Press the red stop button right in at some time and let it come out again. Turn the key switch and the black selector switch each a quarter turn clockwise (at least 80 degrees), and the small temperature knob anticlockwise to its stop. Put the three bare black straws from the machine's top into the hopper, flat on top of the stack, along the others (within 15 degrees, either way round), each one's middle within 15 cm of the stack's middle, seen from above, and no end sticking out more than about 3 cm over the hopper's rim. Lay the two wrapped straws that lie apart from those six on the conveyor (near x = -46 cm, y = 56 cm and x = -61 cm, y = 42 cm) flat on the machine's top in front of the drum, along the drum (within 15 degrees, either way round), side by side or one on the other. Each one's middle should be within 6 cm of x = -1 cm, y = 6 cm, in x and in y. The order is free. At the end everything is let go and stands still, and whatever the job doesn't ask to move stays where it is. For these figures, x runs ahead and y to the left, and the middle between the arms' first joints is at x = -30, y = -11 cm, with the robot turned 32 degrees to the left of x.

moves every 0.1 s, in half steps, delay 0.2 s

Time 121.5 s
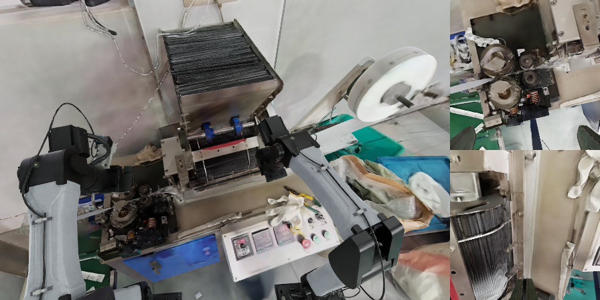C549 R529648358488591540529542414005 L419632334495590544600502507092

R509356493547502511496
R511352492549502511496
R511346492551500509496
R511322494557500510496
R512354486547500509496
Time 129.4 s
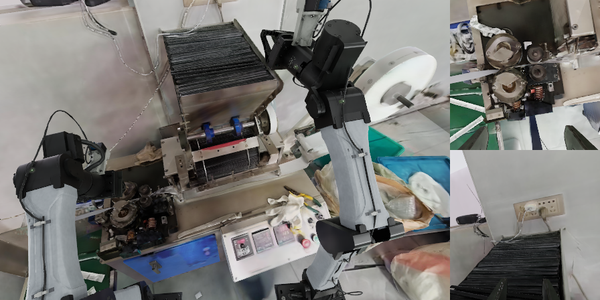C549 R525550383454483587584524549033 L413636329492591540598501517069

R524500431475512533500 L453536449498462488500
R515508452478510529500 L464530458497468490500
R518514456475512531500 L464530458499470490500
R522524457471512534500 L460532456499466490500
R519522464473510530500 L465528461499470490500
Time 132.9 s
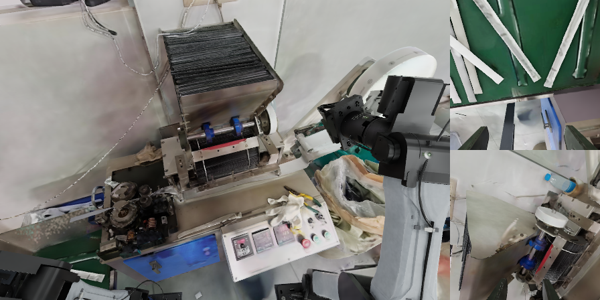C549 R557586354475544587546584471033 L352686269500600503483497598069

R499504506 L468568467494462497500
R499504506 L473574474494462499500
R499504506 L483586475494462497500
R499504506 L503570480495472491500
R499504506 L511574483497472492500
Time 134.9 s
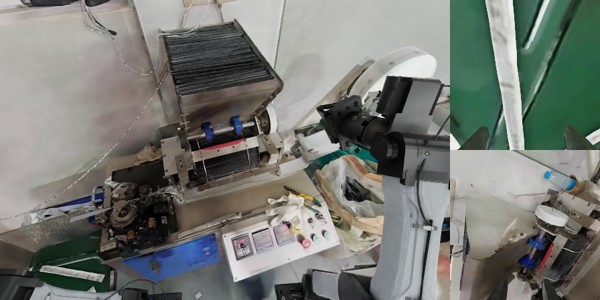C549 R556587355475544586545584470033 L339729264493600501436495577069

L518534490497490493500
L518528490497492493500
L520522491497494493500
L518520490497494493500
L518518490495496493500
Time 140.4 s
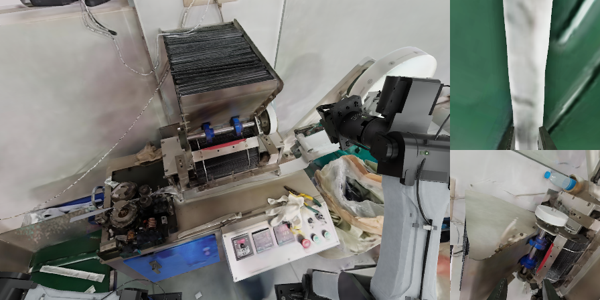C549 R556587355475544586545584470033 L345740264501600499432501573022

L468338497504530515490
L448368498503526523490
L447364502504534525490
L469358506506542517490
L475334508506550517490
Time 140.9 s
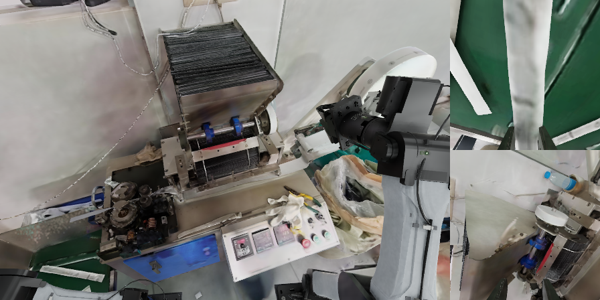C549 R556587355475544586545584470033 L350722263509600499440507580022

L454366508506540525490
L456366510506542527490
L478358513508546517490
L482334516508552517490
L480324525510558528490
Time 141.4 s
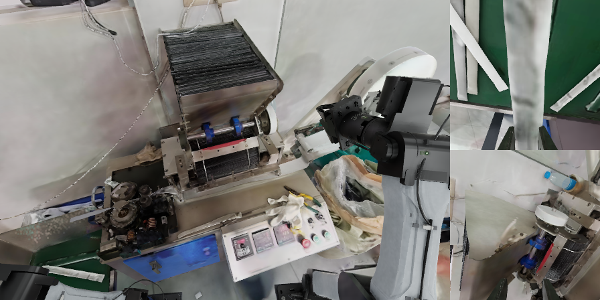C549 R556587355475544586545584470033 L352698263513599499462506592022

L491330535510562528490
L521356554509564523490
L536380572511566522490
L549412580509558520490
L549434578510550518490
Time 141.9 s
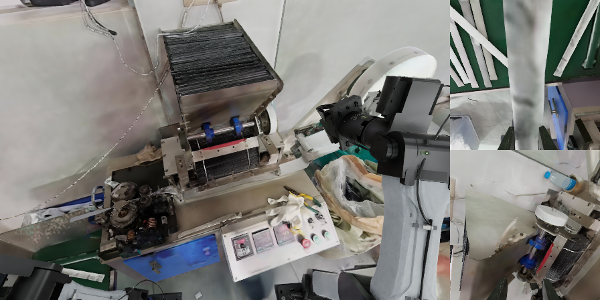C549 R556587355475544586545584470033 L356672267508600498495502600022

L558456573510542514490
L549470556509532507490
L551476556509530507490
L558478561509530507490
L569478571509532509490
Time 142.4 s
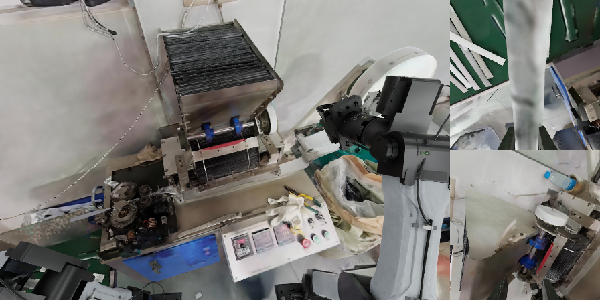C549 R556587355475544586545584470033 L366665279504600498519501598022

L554476558511526510490
L555478554511524508490
L563480556509526505490
L573482565509530505490
L559480553509522507490
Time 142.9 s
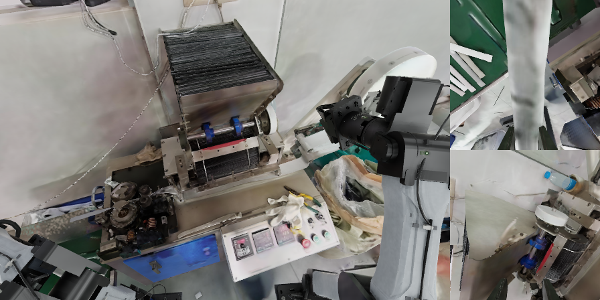C549 R556587355475544586545584470033 L376665288502600498536501593022

L560482547509520505490
L568486546509522505490
L579486552510526503490
L565484540510520503490
L539484524509556505490
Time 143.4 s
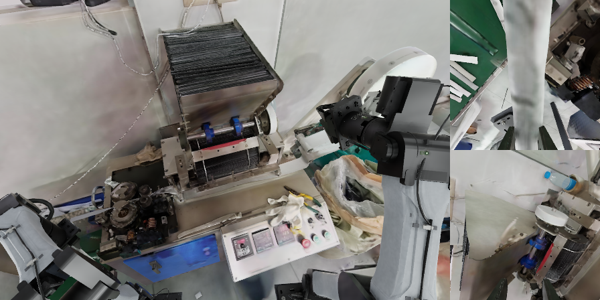C549 R556587355474544586545584470033 L389664298501600499554501584022

L519488511509596505490
L513488508507634505490
L513488508507656507490
L538488520507628505490
L566488532507596505490
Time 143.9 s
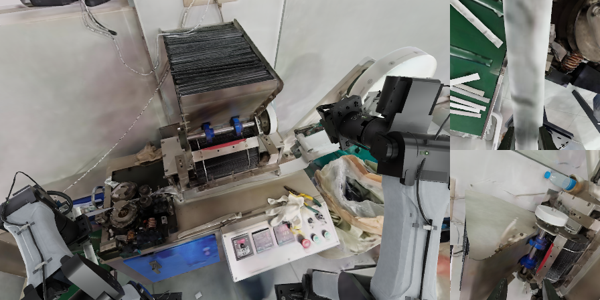C549 R556587355474544586545584470033 L394664301500600499589501545022

L583488540509566505490
L566486530510540503490
L567490524508530503490
L575492525508528503490
L587492527508528503490
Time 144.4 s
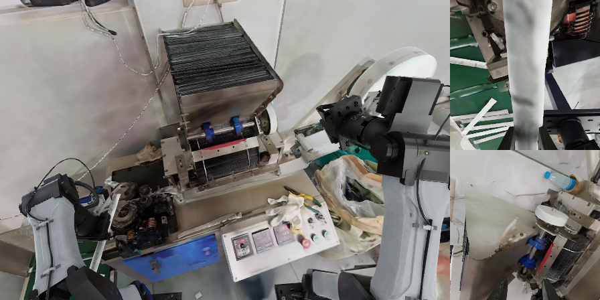C549 R556587355474544586545584470033 L406664307499600500600501499022

L566490520508518501490
L566492518508516501490
L574494519508518501490
L588494523508524501490
L566492518508516501490
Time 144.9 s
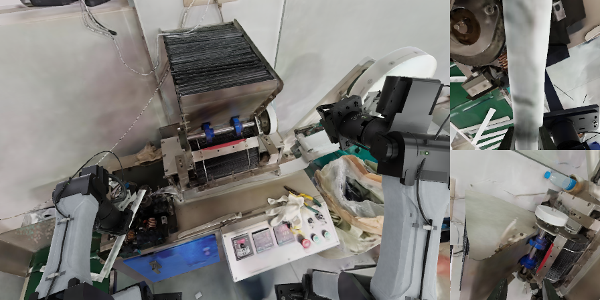C549 R556587355474544586545584470033 L422665312499600500598501479022

L566496522510516501490
L569500528510518501490
L580502532508522501490
L563504525506516501490
L564504532508516501490
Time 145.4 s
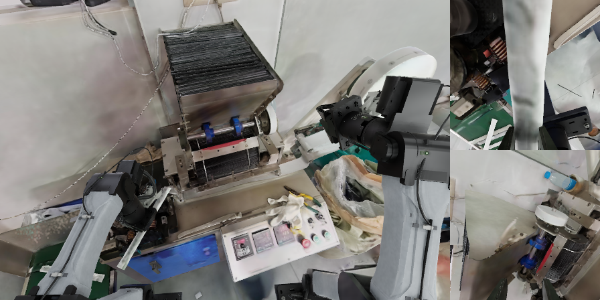C549 R556587355474544586545584470033 L437666316497600502592504462022

L569502538512518502490
L579506542512524502490
L561498537510518499490
L561496541512518500490
L569496550516522500490
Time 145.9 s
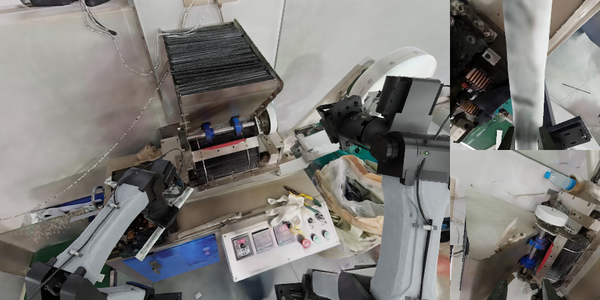C549 R556587355474544586545584470033 L450671320494600502585506448022

L581500556518528501490
L564496546514522500490
L564496548514522500490
L569498554518524501490
L580504560518530501490
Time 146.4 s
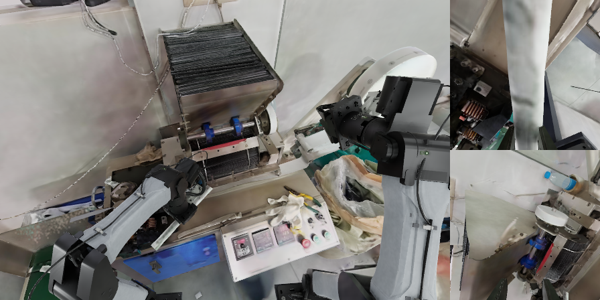C549 R556587355474544586545584470033 L461675327492599507577511437022

L562498545514524502490
L564498548514526502490
L571500555518530501490
L582506562518534501490
L564502548514530502490
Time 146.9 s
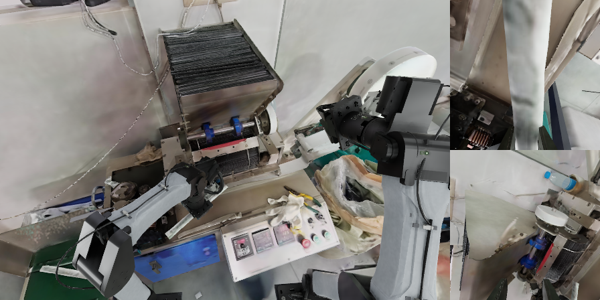C549 R556587355474544586545584470033 L473680336490599514566517427022

L558508549512530502490
L561516553512532500490
L568526560512536502490
L556520545508530501490
L548524545508532501490
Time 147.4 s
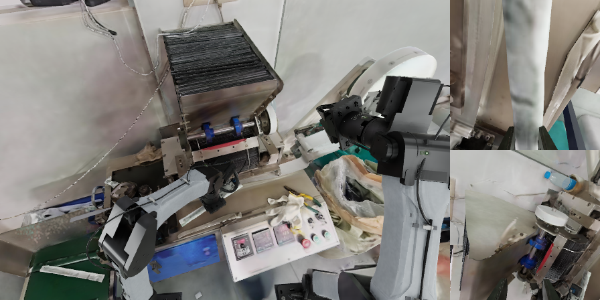C549 R556587355474544586545584470033 L483688345489598519553522418022

L545526549508530499490
L545530549506532501490
L541528540504528501490
L535512535506524499490
L530504531507520497490
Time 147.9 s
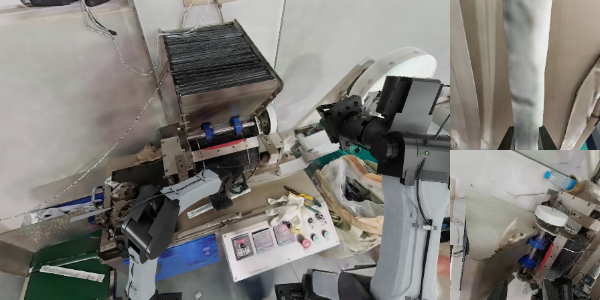C549 R556587355474544586545584470033 L488698351489597520540523411022

L528500530507518495490
L526502528507516495490
L525502524507514497490
L523500522507514497490
L521500523507512495490
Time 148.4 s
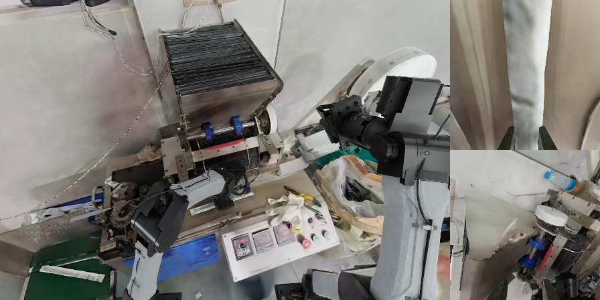C549 R556587355474544586545584470033 L490704354489597521531523408022

L521500523505512495490
L519502519505512497490
L517500519505510497490
L516494516505508497490
L514494514503506496490
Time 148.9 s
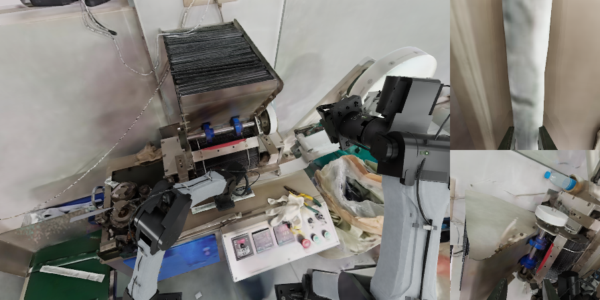C549 R556587355474544586545584470033 L491706355490597522527524407022

L514494514503506496490
L514492514503506496490
L514492512503506496490
L514492512503506496490
L514492512503506496490
L514492512503506496490
L514492512503506496490
L513492510503504496490
L511492508
L509494505
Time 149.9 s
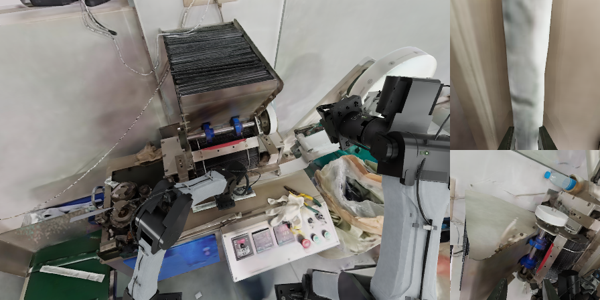C549 R556587355474544586545584470033 L491706356490597523525524406022

L507494505
L507494505
L507494505
L507494505
L507494505
L507494505
L507494505
L505494505
L504496503
L502496500
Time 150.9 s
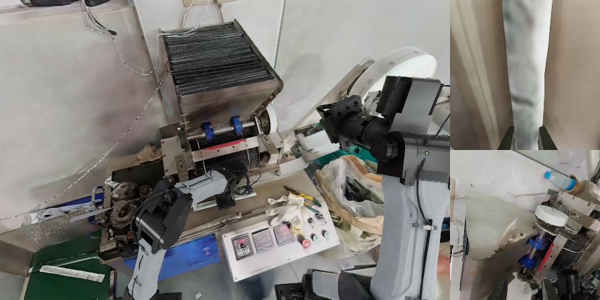C549 R556587355474544586545584470033 L492705357491597523525525406022

L502498500
hold
hold
L502498500500500498517
L502498500500500498517
L502498500500500498512
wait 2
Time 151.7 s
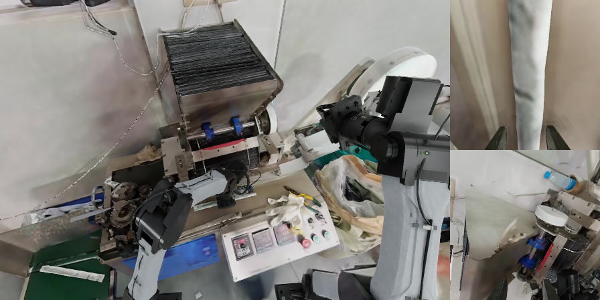C549 R556587355474544586545584470033 L492705357491597524525525406037

hold
L506460489500494498500
L511420479501490496500
L504380470499478492500
L501348468502468484500
L485338462501458478500
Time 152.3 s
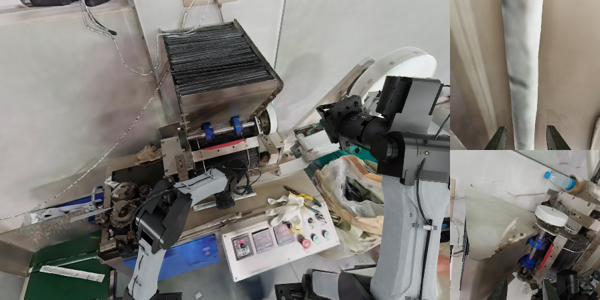C549 R556587355474544586545584470033 L490702355487597519526522406038

L472346458499452476500
L458384454497452477530
L448414456497452481530
L444432452496456483515
L438452442494460489500
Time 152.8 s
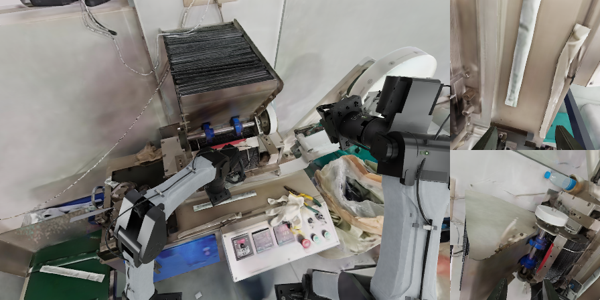C549 R556587355474544586545584470033 L484676346492599513551515416067

L428466437491462491500
L425474434491462493500
L445482448495472493500
L445482448495472495500
L437484444493472495500
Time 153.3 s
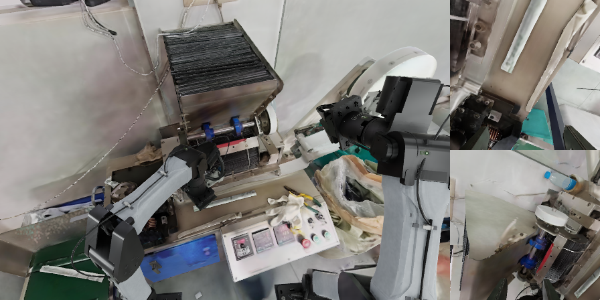C549 R556587355474544586545584470033 L471669338495600507570509429067

L424484438493466495500
L443484449497474495500
L445486450497474495500
L437490446495472495500
L422490440492468497500
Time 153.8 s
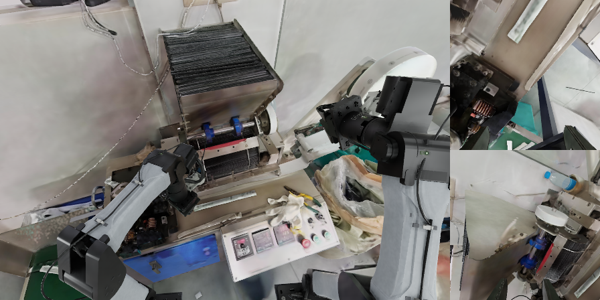C549 R556587355474544586545584470033 L459666331496600505581506441067

L443490449494476497500
L444492453497476495500
L438498451495474495500
L425498445494472497500
L446496454496482497500
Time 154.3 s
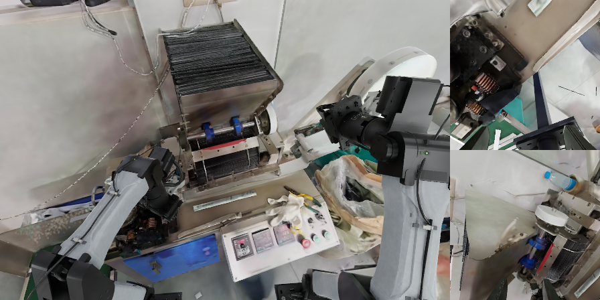C549 R556587355474544586545584470033 L445664324498600502591503459067

L446498456496482497500
L438500453496480497500
L427502449496476497500
L448500456496484497500
L449502458496486497500
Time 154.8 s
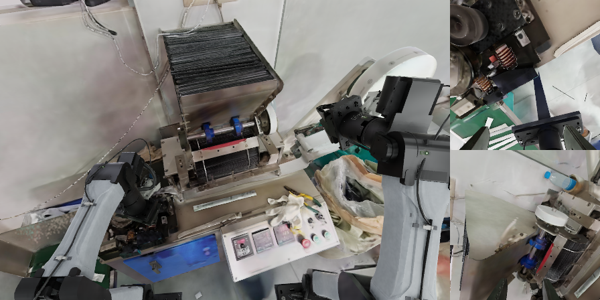C549 R556587355474544586545584470033 L430663318498600501597502478067

L441504459496484497500
L430504455496478497500
L453504461496486497500
L453504461498488498500
L445506462498484498500
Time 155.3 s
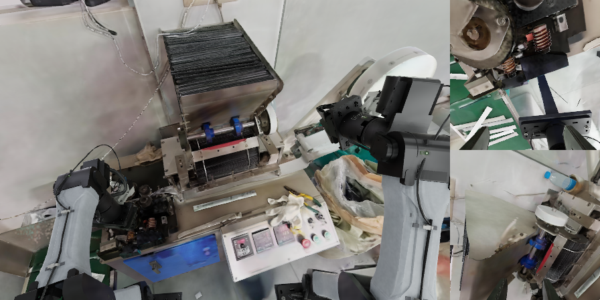C549 R556587355474544586545584470033 L415663313498600500600502494067

L433506458496478497500
L454506467496486497500
L451508473496486497500
L441508477498484498500
L425508477500478500500
